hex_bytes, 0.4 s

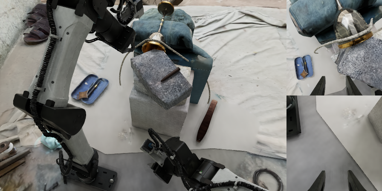R 32 726 217, -56 75 36, 53 -1 85, 37. L -51 415 476, 34 86 39, 76 -2 -64, 34. Camera 782, 0 82 57, 100 1 0

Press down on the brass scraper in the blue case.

B568CFCAE73D8CA7A0EA95CE32EA718B360568CA4E
